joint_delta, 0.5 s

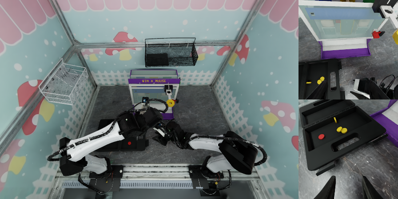R joints 49 82 28 17 -17 -3, 203 0 71, 28 76 -58, 89 -43 -14, 39. L joints -66 79 85 -60 -37 -47, 232 48 289, 74 -16 -65, -14 -99 9, 63. Camera -126 37 881, 62 1 -78, 0 -100 -1

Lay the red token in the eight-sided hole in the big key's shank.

R523527555429507469499 L648359368483696593488
